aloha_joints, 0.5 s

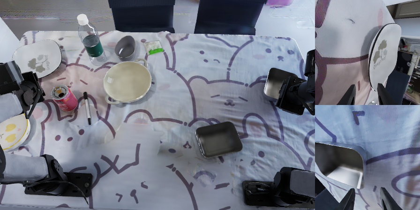R joints -10 75 47 -39 -2 100, 285 -365 78, 37 -2 -93, -88 32 -35, 41. L joints 24 79 30 9 0 -88, 326 479 67, 69 31 -66, 62 23 75, 36. Camera -85 6 720, 46 4 -89, 5 -100 -2
[0.415, 1.379, 0.521, 0.152, 0.002, -1.536, 0.39, -0.169, 1.316, 0.817, -0.686, -0.033, 1.741, 0.45]

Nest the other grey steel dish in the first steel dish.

[0.419, 1.381, 0.516, 0.165, -0.027, -1.540, 0.39, -0.169, 1.325, 0.817, -0.656, -0.003, 1.756, 0.46]
